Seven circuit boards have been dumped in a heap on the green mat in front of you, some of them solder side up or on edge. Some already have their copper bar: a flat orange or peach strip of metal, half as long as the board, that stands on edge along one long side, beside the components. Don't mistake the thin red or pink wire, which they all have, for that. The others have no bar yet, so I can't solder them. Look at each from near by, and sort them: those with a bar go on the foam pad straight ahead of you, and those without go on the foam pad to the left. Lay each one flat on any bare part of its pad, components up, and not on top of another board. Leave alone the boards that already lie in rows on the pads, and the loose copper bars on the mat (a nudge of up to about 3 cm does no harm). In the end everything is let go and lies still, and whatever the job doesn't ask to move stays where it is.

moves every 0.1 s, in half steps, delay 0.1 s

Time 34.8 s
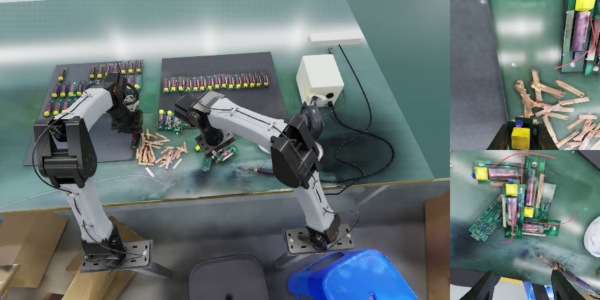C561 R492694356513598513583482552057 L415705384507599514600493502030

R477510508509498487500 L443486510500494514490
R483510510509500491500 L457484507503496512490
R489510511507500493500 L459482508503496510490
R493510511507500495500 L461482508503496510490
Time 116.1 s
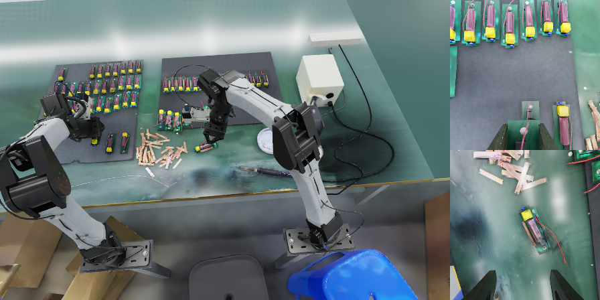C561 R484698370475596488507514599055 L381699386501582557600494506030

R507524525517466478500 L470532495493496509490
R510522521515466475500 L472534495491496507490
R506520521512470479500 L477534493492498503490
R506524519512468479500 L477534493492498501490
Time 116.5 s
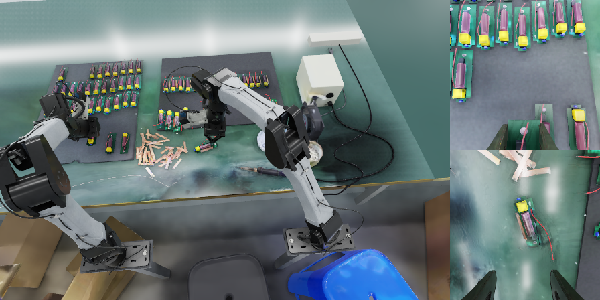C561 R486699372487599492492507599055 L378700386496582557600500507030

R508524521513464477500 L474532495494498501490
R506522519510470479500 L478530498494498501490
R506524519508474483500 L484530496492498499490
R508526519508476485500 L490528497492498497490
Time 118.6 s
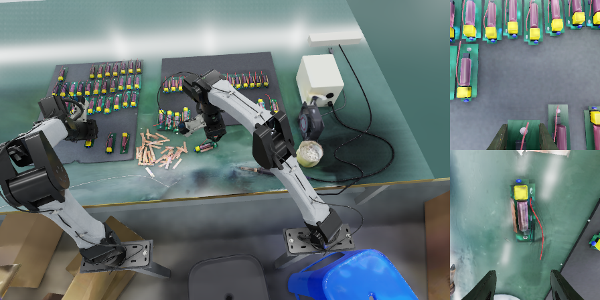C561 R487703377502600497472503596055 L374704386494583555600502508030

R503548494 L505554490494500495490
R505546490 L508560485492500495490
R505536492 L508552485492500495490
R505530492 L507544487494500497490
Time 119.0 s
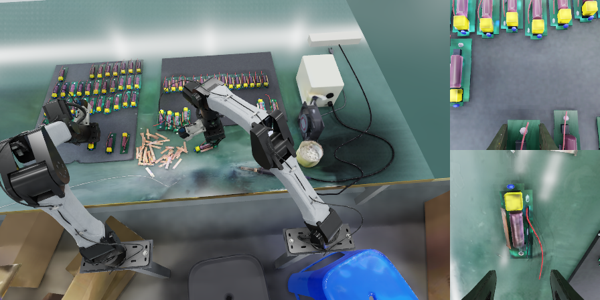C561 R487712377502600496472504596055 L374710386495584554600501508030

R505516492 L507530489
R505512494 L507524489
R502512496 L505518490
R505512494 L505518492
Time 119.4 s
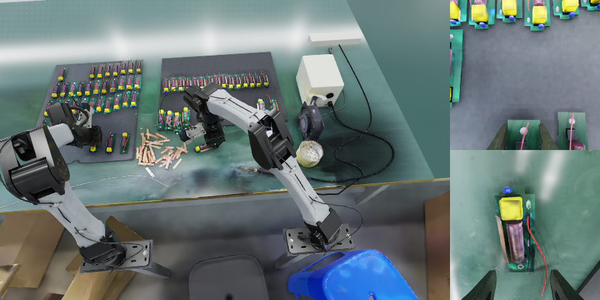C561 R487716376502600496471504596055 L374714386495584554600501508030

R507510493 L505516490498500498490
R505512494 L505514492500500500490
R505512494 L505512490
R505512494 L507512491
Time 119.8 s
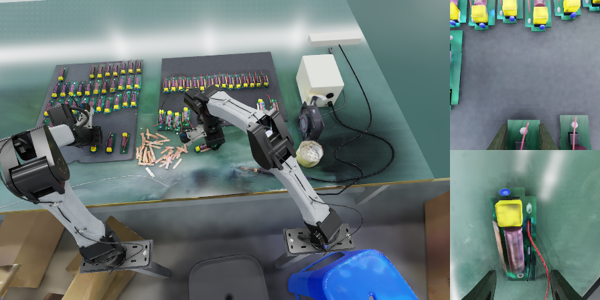C561 R487719376502600497471504596055 L374715387494583555600501508030

R507516493 L507510491
R507514493 L505510490
R509514491 L505510490
R511512489 L507510491
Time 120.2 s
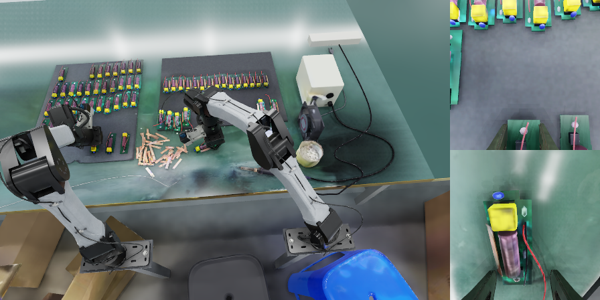C561 R486719377502600498471503596055 L374715387494583555600501508030

R511512489 L505506492
R511512489 L502504496
R511512489496500498483 L502500498500500500514
R511512489496500498483 L502500498500500500514
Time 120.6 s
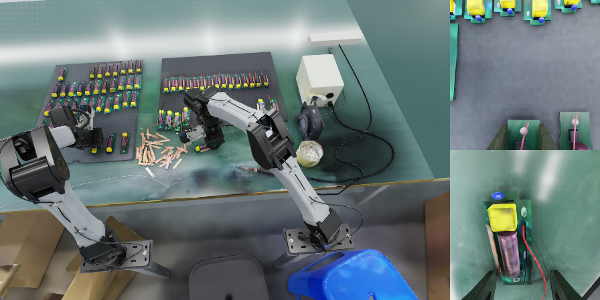C561 R486719377501600498471502596047 L374716386495584554600501508032

R511512489496500496491 L502500498500500500511
R511512491
R511512491
R511512491
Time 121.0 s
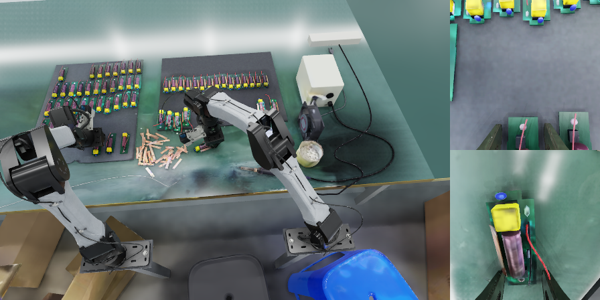C561 R486719377501600498471502596039 L374716386495584554600501508042

R509512491496500498480
R509512491496500498480
R511512491496502498489
R509512493496500496490
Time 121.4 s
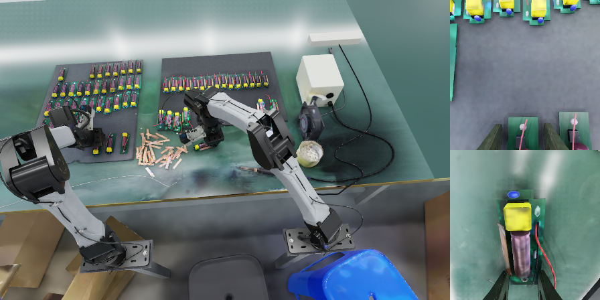C561 R486719377501600498471502596029 L374716386495584554600501508042

R509512493494500495490
R509512493496502496490
R507512495
R509512495
R507512495
R509512493
R507512495
R507512495
R507512495
R507512495
R507490495 L502480496
R507468495 L503462494
R506448501498504500490 L503442492
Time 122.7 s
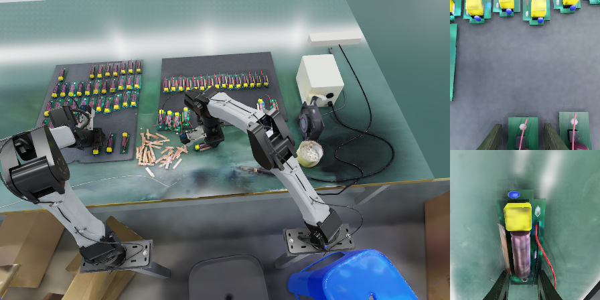C561 R488719375504600495471506596029 L375716384496585552600500508043

R496434516504506504490 L498420498
R503438527505520507490 L493406505510500503507
R512446536507534509490 L491398511515500506507
R524460539505548509490 L491400509517500506508
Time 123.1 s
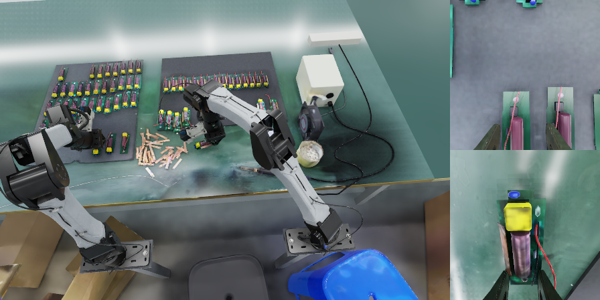C561 R488712375504600495473506596029 L377712380497588548600499508048

R533458546507556509490 L494404501515500506505
R537456548507562509490 L496416498513500506500
R533454546507562511490 L496428496511502505500
R531452544509562511490 L498442496510502503500
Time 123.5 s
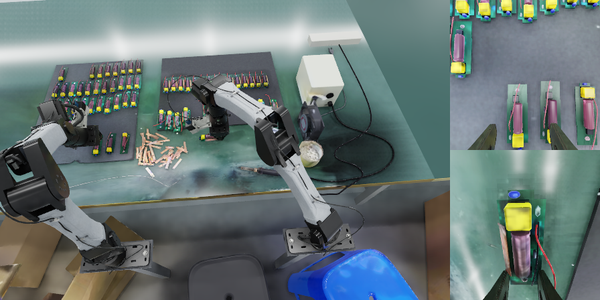C561 R494712380503600495501505600029 L377701377496586551600500508053

R531452546509562513490 L499450494510502503500
R533452544511562513490 L498460498510500503500
R533452544511562513490 L498466500508500503500
R536450540509562513490 L498474500
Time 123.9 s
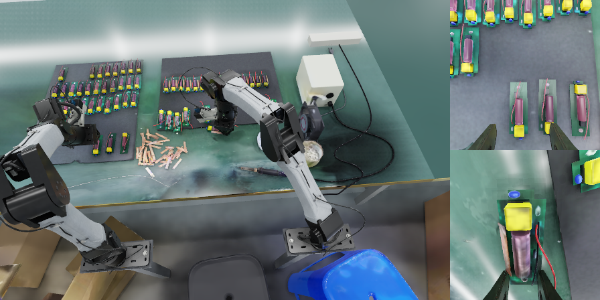C561 R500712386501600496529503596029 L377698377495585552600501508053

R536450540509562513490 L498478502
R536452542509564513490 L498476502
R536452542509564513490 L498478502
R534452542511562513490 L498480502
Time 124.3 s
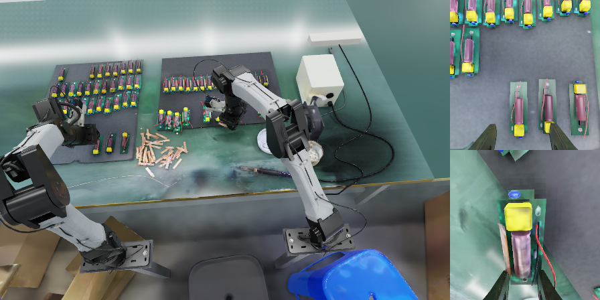C561 R506712390500600497552502585029 L377698376495585553600501508053

R533452544513562513490 L498484502
R533452544511562513490 L498490502
R536454542509562513490 L500494502
R534454542511564513490 L500496504
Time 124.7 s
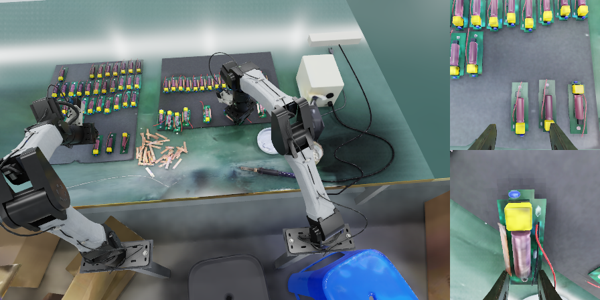C561 R512712396498600500576501565029 L377696376494584554600501509053

R529454543513562513490 L500496504
R516456536513546511490 L500496504
R515456532511546511490 L500496504
R515458532511546511490 L500496504
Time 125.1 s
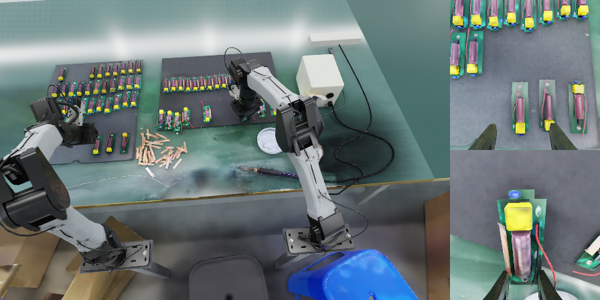C561 R515712399497600502589502545029 L377696376494584554600501509053

R512458534513542511490 L500496504
R514458534513542509490 L500496504
R515458530511542509490 L500496504
R513458530511542509490 L500496504
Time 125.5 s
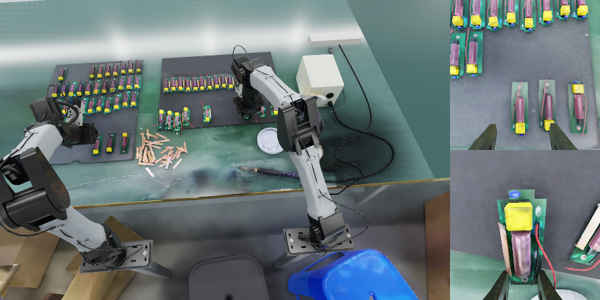C561 R517712401496600504596502528029 L377696376495584554600501508053

R515460532511540509490 L500496504
R514460534513536509490 L500496504
R513460532513528507490 L500498502
R507462527511518507490
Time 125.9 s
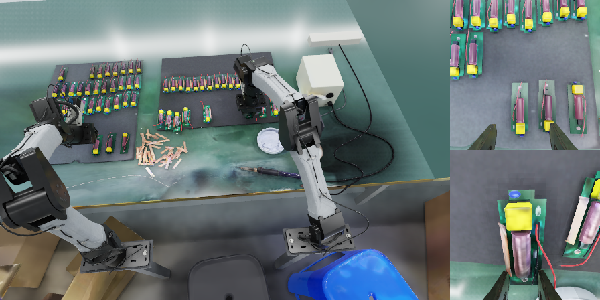C561 R518712403496600505599503513029 L377695376495584554600501508053

R506462523510512505490
R504462523511510505490
R504464523510508505490
R506468517508508505490
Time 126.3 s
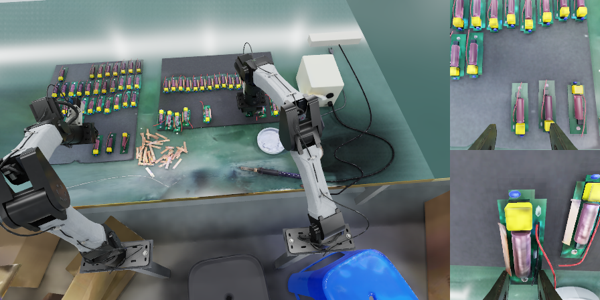C561 R518711404495600507599504510029 L377695376495584554600501508053

R504470517508506505490
R503480508506504503490
R499482506
R498482502
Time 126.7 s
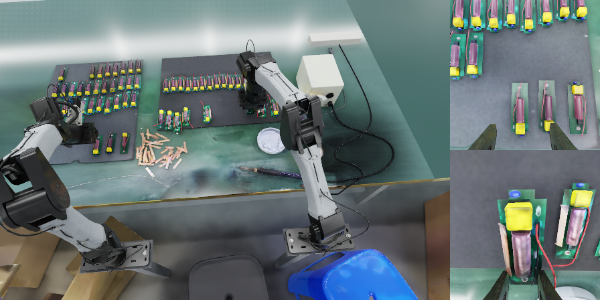C561 R519709406495599509600505507029 L377695376495584554600501508053

R498484502
R498484502
R498486502
R498494500
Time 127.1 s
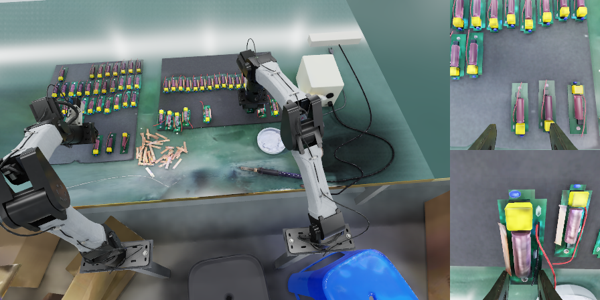C561 R519707406494599510600505507029 L377695376495584554600501508053

hold
hold
R500504500
R500504500
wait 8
R500516500
R500530500
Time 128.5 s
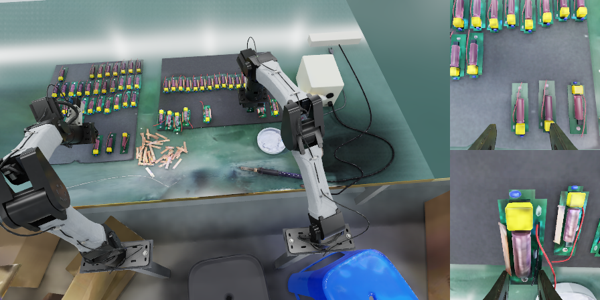C561 R519706407493599512600506507029 L377695377494584554600501508053

R503542494
R508550485492500497490
R506544485492500497490
R506540487494500497490
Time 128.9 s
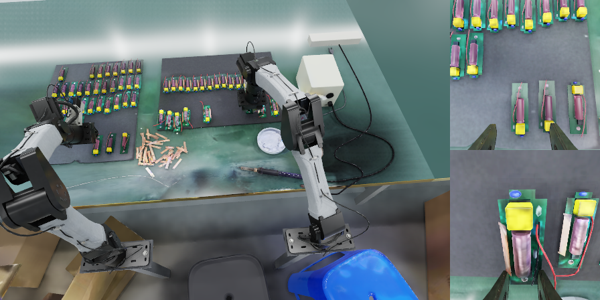C561 R518712407493599513600506507029 L377695377494584554600501508053

R505540489494500497490
R506540487494500497490
R506536487494500497490
R506538485492500497490
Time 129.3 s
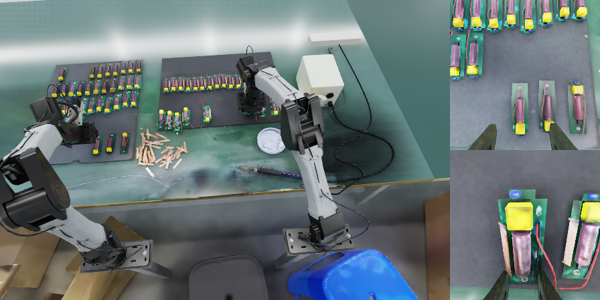C561 R518715408493599513600506507029 L377695377494584554600501508053

R506530487494500497490
R506526487494500497490
R508524485492500497515
R506520487492500497515
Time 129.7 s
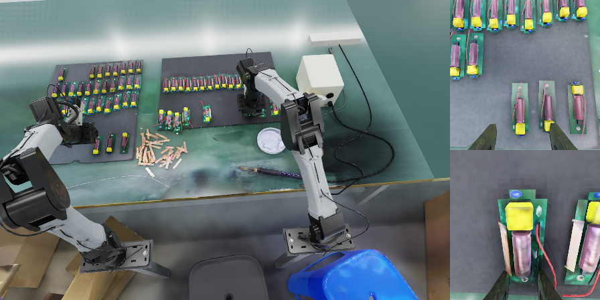C561 R518717408493599513600506507033 L377695377494584554600501508053

R506520487494500497510
R506518487494500497500
R506518487494500497500
R503510492
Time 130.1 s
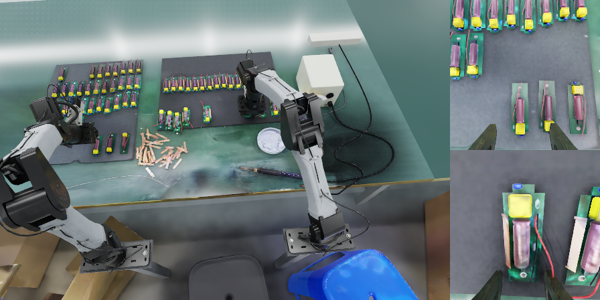C561 R519718407493599512600506507043 L377695377494584554600501508053

R503488494
R503468494
R503434494
R500402504
R499396506511500505510
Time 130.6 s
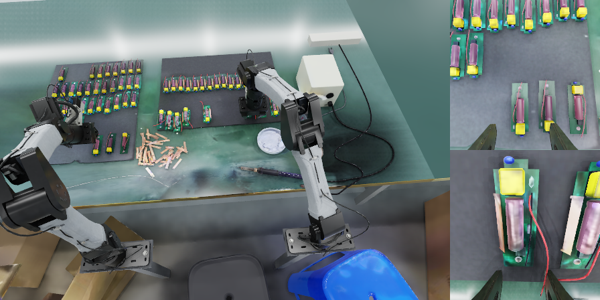C561 R520715403496600506600504507043 L377695377494584554600501508053

R500398500513500506510
R501412492513500506508
R503428488511500505500
R508450483506500503500
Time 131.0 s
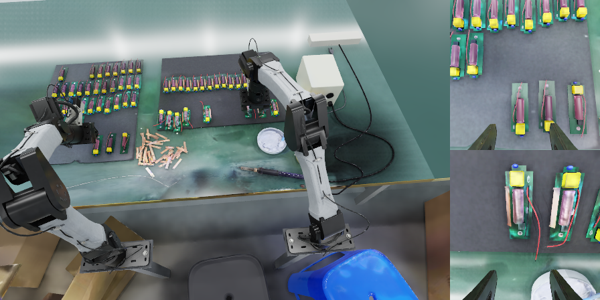C561 R521702401495599509600505507055 L377695377494584554600501508053

R508466483
R503478488
R501480494
R500478498
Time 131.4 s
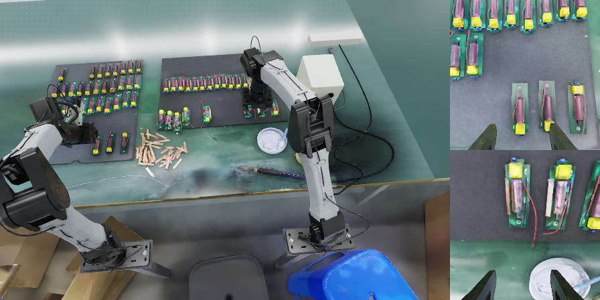C561 R522701399495599509600505507055 L377695377494584554600501508053

R500478500
R500478500
R500478500
R500480500
R500486500
hold
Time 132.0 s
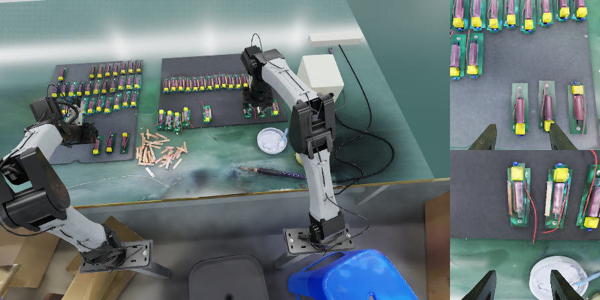C561 R522697399494599511600506507055 L377695377494584554600501508053

hold
hold
hold
hold
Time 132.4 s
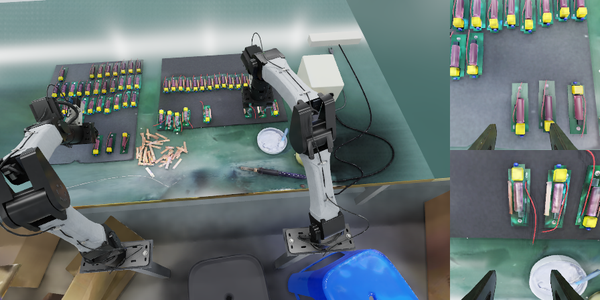C561 R522697399494599511600505507055 L377695377494584554600501508053

hold
hold
hold
hold
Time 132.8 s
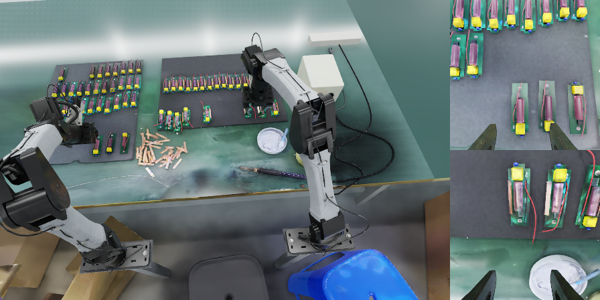C561 R522697399494599511600505507055 L377695377494584554600501508053

hold
hold
hold
hold
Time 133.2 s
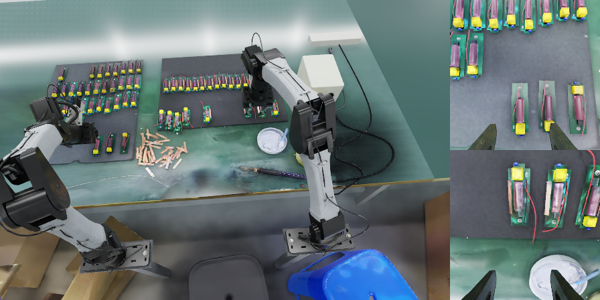C561 R522697399494599511600505507055 L377695377494584554600501508053

hold
hold
hold
hold
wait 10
done
